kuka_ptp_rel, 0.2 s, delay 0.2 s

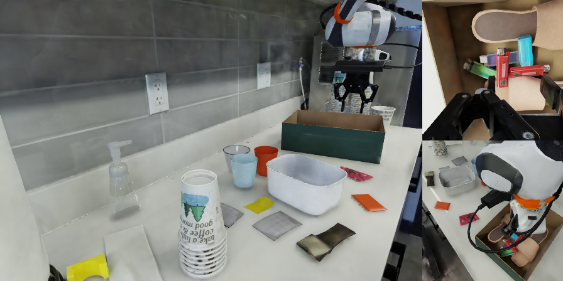R joints -13 30 -33 -100 20 126 20, 499 -434 155, 1 -1 -100, 96 28 1, 53. Camera 84 534 373, 75 -58 -32, -62 -79 -4

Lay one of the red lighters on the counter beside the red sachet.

PTP_REL {A1 0.04, A2 0.04, A3 -0.01, A4 0.08, A5 0.04, A6 -0.01, A7 -0.01}
GRIP(52.9)
